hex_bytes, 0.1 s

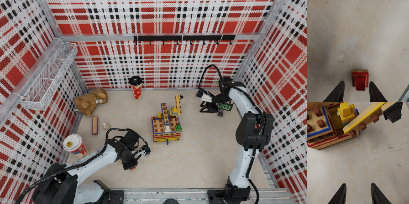R 284 739 564, -55 82 15, 26 0 97, 39. L -111 845 289, 21 97 9, 32 2 -95, 38. Camera 899, 0 77 64, 100 1 0

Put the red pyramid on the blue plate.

8008008008008008009798097FE80080A80A8099A5
